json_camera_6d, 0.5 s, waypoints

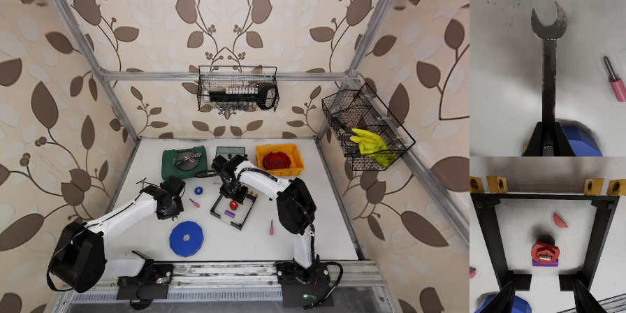R -4 186 858, -1 63 78, 88 38 -29, 61. L -271 242 850, -11 44 89, 92 -29 26, 12. Camera 885, 0 -63 -78
{"right": {"position": [-0.004, 0.186, 0.858], "rotation": [0.478, -0.680, 0.556, 0.878, 0.378, -0.293], "gripper": 0.061}, "left": {"position": [-0.271, 0.242, 0.850], "rotation": [-0.367, -0.851, 0.376, 0.924, -0.285, 0.255], "gripper": 0.012}}

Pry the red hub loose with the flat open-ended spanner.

{"right": {"position": [-0.004, 0.187, 0.859], "rotation": [0.474, -0.680, 0.559, 0.880, 0.373, -0.293], "gripper": 0.062}, "left": {"position": [-0.307, 0.233, 0.885], "rotation": [-0.522, -0.779, 0.348, 0.845, -0.417, 0.333], "gripper": 0.000}}
